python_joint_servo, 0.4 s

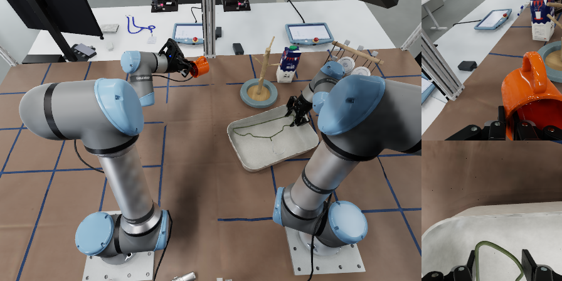R joints 69 -80 123 -130 -78 54, 485 -352 65, 1 23 -97, -97 -25 -7, 53. L joints -88 -114 -107 -5 48 53, 695 91 234, 55 -64 -54, -83 -48 -28, 10. Camera -121 24 940, 51 0 -86, -4 -100 -2
right.servo_j([1.205, -1.394, 2.139, -2.265, -1.354, 0.943])
right.gripper.move(0.053)
left.servo_j([-1.534, -1.993, -1.874, -0.083, 0.836, 0.920])
left.gripper.move(0.010)

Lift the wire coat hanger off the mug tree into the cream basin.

right.servo_j([1.201, -1.308, 2.190, -2.403, -1.348, 0.937])
right.gripper.move(0.013)
left.gripper.move(0.000)
